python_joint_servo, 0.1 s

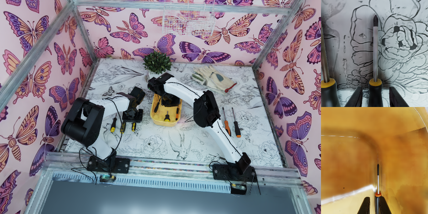R joints 48 146 134 -87 25 53, 359 -15 37, 21 -39 -90, -10 -92 38, 10. L joints -23 87 46 -39 -3 -23, 249 211 20, 15 0 -99, 0 -100 0, 33. Camera -198 48 854, 55 2 -84, 6 -100 1
right.servo_j([0.839, 2.556, 2.340, -1.516, 0.439, 0.934])
right.gripper.move(0.010)
left.servo_j([-0.393, 1.524, 0.796, -0.684, -0.053, -0.403])
left.gripper.move(0.033)

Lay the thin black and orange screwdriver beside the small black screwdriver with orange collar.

right.servo_j([0.819, 2.517, 2.242, -1.447, 0.421, 0.906])
